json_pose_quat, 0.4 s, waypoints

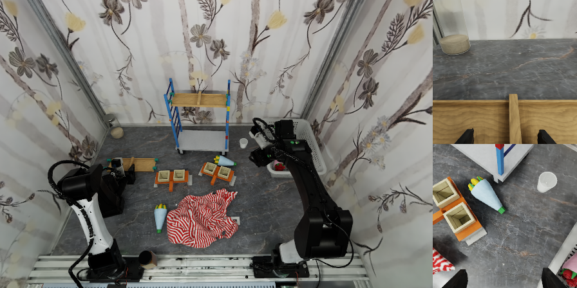R 372 -238 217, 50 35 -79, 58 -82 0, 59. L 438 378 31, 98 1 -20, 0 -100 -2, 54. Camera -123 -67 891, 63 0 -77, -1 -100 0
{"right": {"position": [0.372, -0.238, 0.217], "rotation": [0.098, -0.902, -0.286, -0.308], "gripper": 0.059}, "left": {"position": [0.438, 0.378, 0.031], "rotation": [0.008, -0.775, 0.004, -0.631], "gripper": 0.054}}

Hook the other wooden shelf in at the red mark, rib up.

{"right": {"position": [0.373, -0.238, 0.217], "rotation": [0.097, -0.903, -0.283, -0.307], "gripper": 0.060}, "left": {"position": [0.441, 0.374, 0.024], "rotation": [-0.001, -0.785, -0.003, -0.620], "gripper": 0.055}}
